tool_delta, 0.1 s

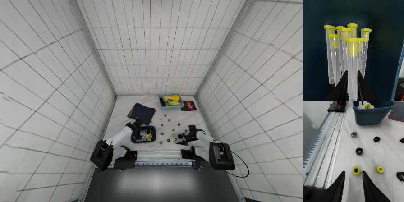R 243 883 237, -79 61 -5, -3 3 100, 39. L -103 868 280, 27 96 2, 11 -1 -99, 18. Camera 923, 0 76 64, 100 0 0

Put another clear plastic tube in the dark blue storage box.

R495507510499500498499 L500500500500500500485
